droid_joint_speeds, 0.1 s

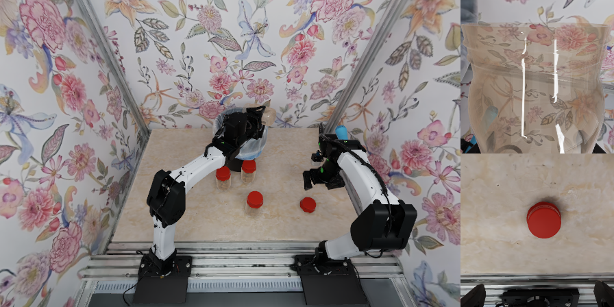R joints -1 86 79 -84 0 -2, 247 -308 177, 0 0 -100, 1 -100 0, 94. L joints -39 112 99 12 1 -100, 467 -84 367, 77 -64 -2, 12 12 99, 72. Camera -141 49 872, 63 0 -77, -1 -100 0

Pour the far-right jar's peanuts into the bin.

[0.00, 0.00, 0.00, 0.00, 0.00, 0.00, 0.00, -0.34, -0.17, -0.13, -0.19, -0.64, 1.11, 0.45]
